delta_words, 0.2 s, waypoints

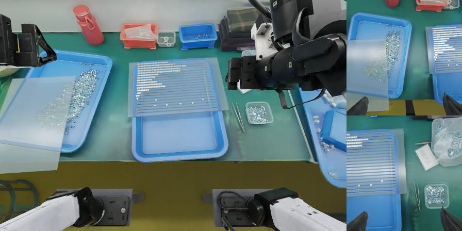R 179 342 250, -2 87 49, 100 1 3, 89. L -274 241 226, 0 87 49, 100 -1 1, 92. Camera 552, 0 91 40, 100 0 0

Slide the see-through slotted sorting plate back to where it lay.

R right 14 up 4 near 6 tipaway 1 open 1 L right 0 tipaway 0
